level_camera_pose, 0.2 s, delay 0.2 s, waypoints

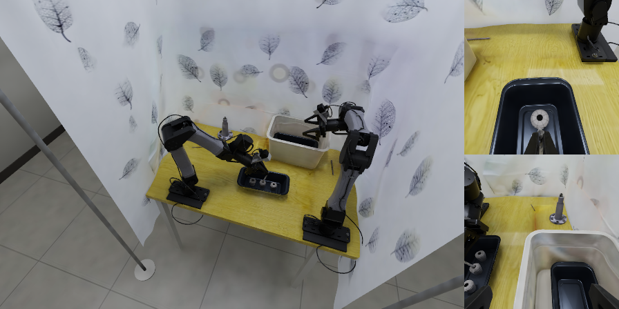R 360 734 867, -90 34 29, 30 -2 95, 92. L 165 877 702, 84 47 -27, -30 0 -95, 5. Camera 998, 0 73 68, 100 0 0
R590683467410534529530498595092 L541719426584547473470500405005

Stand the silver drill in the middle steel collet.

R590683467411534530531499595092 L542720425585546474470500405000
